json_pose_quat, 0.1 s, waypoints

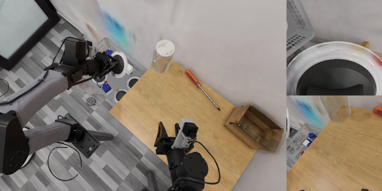R 264 -40 166, 60 63 -49, 56 -77 -31, 58. L 325 301 89, 71 -19 -68, 62 -29 73, 53. Camera 174 -1 715, 20 17 -96, 65 -76 0
{"right": {"position": [0.264, -0.040, 0.166], "rotation": [0.280, -0.841, -0.192, -0.422], "gripper": 0.058}, "left": {"position": [0.325, 0.301, 0.089], "rotation": [0.303, 0.759, 0.512, 0.264], "gripper": 0.053}}

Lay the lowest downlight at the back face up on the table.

{"right": {"position": [0.268, 0.016, 0.166], "rotation": [0.352, -0.783, -0.220, -0.463], "gripper": 0.057}, "left": {"position": [0.313, 0.238, 0.149], "rotation": [0.418, 0.714, 0.478, 0.295], "gripper": 0.013}}
